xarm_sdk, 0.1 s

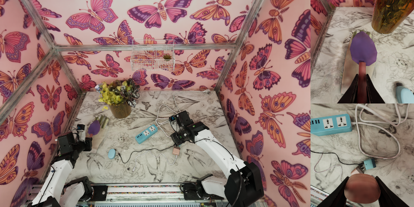R 251 -186 125, 32 16 -93, 50 -86 2, 57. L 265 339 89, 74 -5 -68, -4 -100 4, 18. Camera -120 -58 888, 63 0 -77, -1 -100 -1
right.set_servo_cartesian([251.3, -186.3, 124.6, 178.7, -20.9, 30.7])
right.set_gripper_position(513)
left.set_servo_cartesian([265.1, 338.8, 88.5, 176.9, -47.4, 0.2])
left.set_gripper_position(163)

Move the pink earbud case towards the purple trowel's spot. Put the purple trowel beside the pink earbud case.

right.set_servo_cartesian([241.7, -211.7, 111.2, 180.3, -19.6, 32.7])
right.set_gripper_position(338)
left.set_servo_cartesian([274.6, 322.6, 112.0, 178.7, -50.9, -8.4])
left.set_gripper_position(0)
